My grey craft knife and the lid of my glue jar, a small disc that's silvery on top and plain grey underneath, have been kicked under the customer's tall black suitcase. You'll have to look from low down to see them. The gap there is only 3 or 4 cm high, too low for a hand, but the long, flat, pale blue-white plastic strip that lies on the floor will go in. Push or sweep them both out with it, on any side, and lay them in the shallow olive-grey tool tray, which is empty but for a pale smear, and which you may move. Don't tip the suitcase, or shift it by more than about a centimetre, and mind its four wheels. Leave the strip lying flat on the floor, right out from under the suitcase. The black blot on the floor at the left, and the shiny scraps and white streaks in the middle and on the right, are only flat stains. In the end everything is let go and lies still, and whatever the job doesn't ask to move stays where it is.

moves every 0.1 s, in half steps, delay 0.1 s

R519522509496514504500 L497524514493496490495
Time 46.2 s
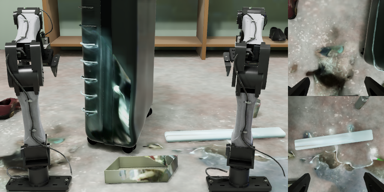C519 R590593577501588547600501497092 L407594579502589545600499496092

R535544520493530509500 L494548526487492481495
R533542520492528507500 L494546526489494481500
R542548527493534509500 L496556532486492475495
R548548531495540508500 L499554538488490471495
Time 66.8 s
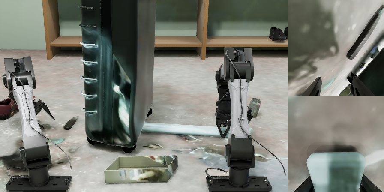C519 R586666602500600494482495402069 L399658614566574508565437543053

R582484470514498499500
R574484471514498499500
R568482463514496499500
R563484458514496497500
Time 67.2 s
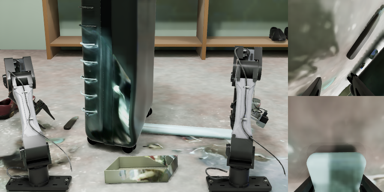C519 R599666595499600494480494402069 L399658614566574508565437543053

R551484460514496497500
R539482451516496497500
R530484444516496497500
R521486452516496497500
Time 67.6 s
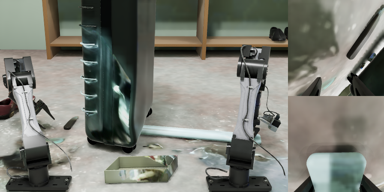C519 R607666585498600494477494403069 L399658614566574508565437543053

R509486455514494497500
R501490462516492495500
R495492458514492497500
R498492470512492497500
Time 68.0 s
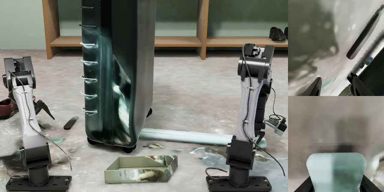C519 R608665575498600495477495403069 L399658614566574508565437543053

R497494482512494497500
R495496486512494497500
R493496482512494497500
R493496484512494497500
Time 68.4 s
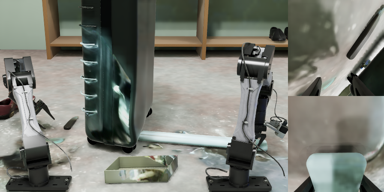C519 R607664570498600496477495403069 L399658614566574508565437543053

R493496486512494497500
R493496490512494497500
R493496490510496497500
R495496490510496497500
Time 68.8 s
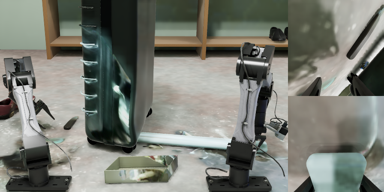C519 R606664567498600496477496403069 L399658614566574508565437543053

R496498494510496497500
R498498498510496497500
R498498502510496497500
R500498504510496497500
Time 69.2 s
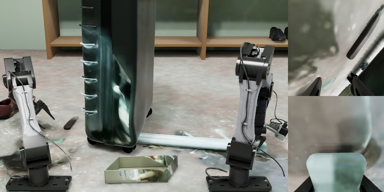C519 R606664565498600496477496403069 L399658614566574508565437543053

R500498504510496497500
R500498504510496497500
R500498504508496497500
R500498506506496500500
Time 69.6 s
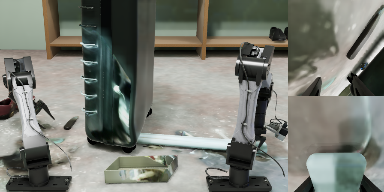C519 R606664565499600498477498403069 L399658614566574508565437543053

R500500504
hold
hold
hold
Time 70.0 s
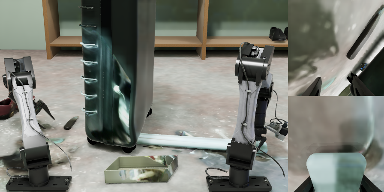C519 R606664566500600500479500402069 L399658614566574508565437543053

hold
R480500505500506500500
R461500511500514500500
R445500518500516500500
R435500524500516500500
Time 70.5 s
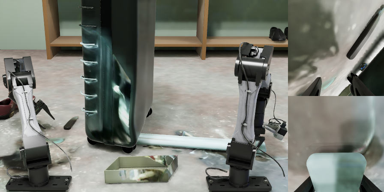C519 R603664566500600500479500402069 L399658614566574508565437543053

R434498530500516500500
R432498533500516500500
R432498537500514500500
R433498541500514500500
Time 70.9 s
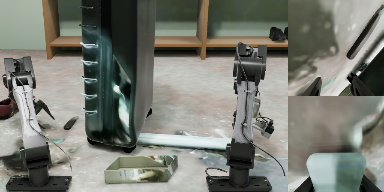C519 R592664570500600500480500402069 L399658614566574508565437543053

R433498549500512500500
R432500555500512500500
R430502555498512500500
R427502553498512500500
